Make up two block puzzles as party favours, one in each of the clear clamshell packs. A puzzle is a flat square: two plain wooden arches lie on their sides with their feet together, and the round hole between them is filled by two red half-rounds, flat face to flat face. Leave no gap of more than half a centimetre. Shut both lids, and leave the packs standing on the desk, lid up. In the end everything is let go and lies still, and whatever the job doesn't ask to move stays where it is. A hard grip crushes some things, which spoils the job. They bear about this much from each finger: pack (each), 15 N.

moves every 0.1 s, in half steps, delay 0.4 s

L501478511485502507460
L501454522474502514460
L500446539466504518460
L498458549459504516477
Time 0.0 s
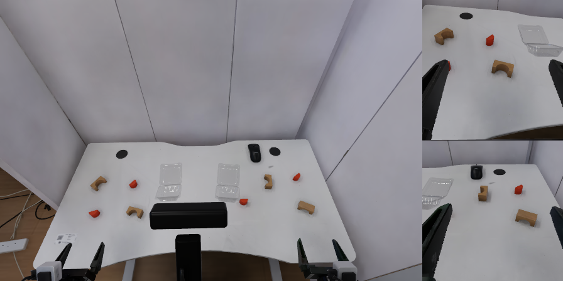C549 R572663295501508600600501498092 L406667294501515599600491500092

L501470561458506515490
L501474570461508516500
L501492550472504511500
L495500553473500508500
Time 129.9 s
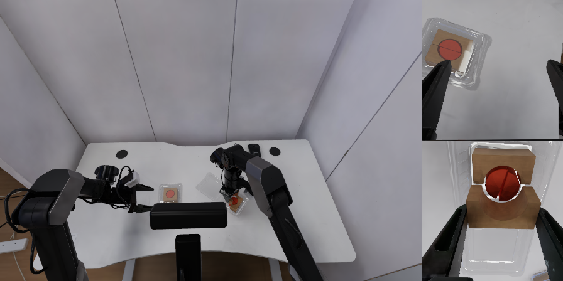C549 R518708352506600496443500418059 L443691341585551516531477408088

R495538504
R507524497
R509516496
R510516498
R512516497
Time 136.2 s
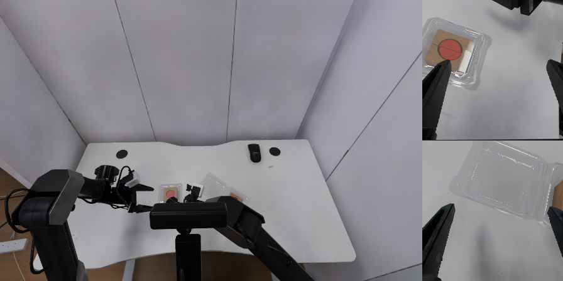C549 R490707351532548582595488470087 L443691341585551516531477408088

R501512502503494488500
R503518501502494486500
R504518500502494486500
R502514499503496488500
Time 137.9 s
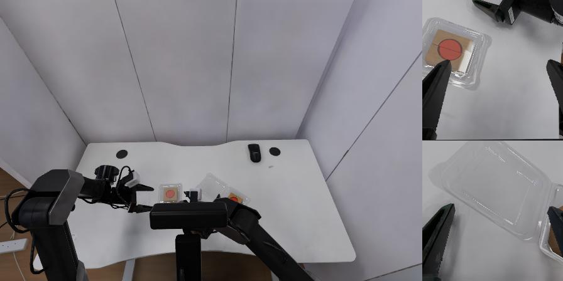C549 R496715359531536588593468480087 L443691341585551516531477408088

R514456507495510504500
R510466502491510509500
R506472499485508507500
R506472499485508507500
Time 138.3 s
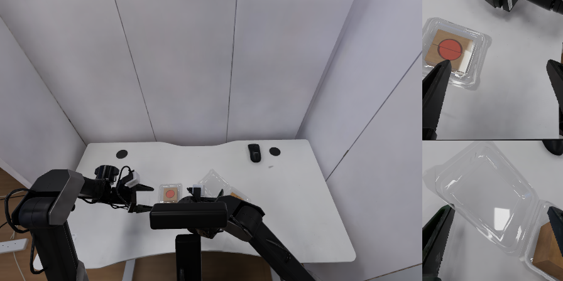C549 R499707361534532589591467477087 L443691341585551516531477408088

R516464493484512507500
R525460487480514509500
R532458483482508508500
R535462480485506507500
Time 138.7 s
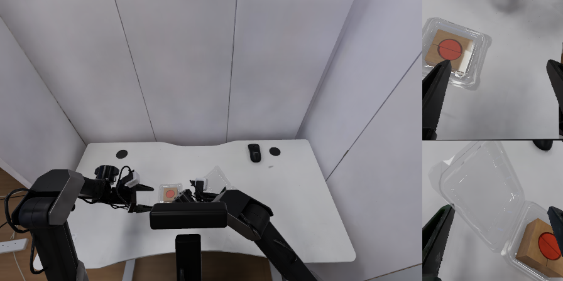C549 R501702360538540583591470473087 L443691341585551516531477408088

R541470475490504507500
R543478474490500507500
R547488472494502507500
R547490472499504507500
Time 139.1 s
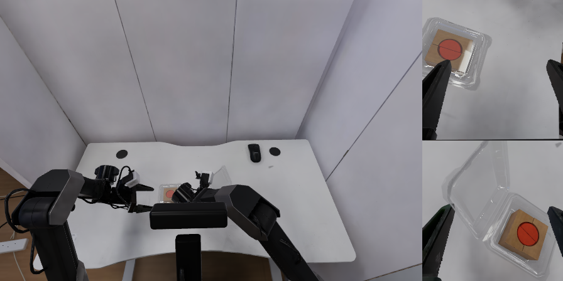C549 R507695356541552575591472470087 L443691341585551516531477408088

R545502468501504506500
R546510466501506506500
R544516467501506506500
R543522469500504504500
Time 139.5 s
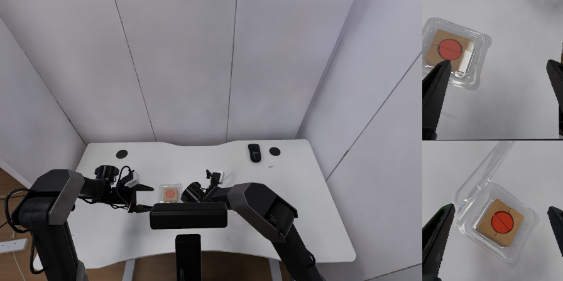C549 R515692351539557572592474470087 L443691341585551516531477408088

R540528473496502506500
R539532474492502506500
R535534480491502504500
R527536483491500504500
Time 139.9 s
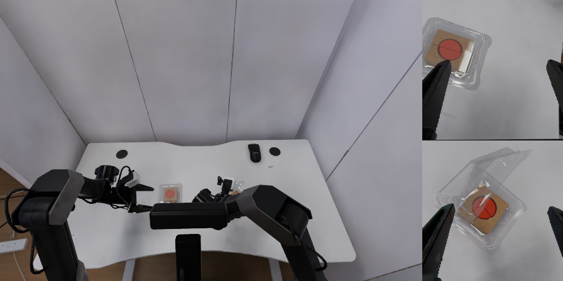C549 R523695345540557572592479467087 L443691341585551516531477408088

R521528488493500503500
R516522491
R510520493
R510520493
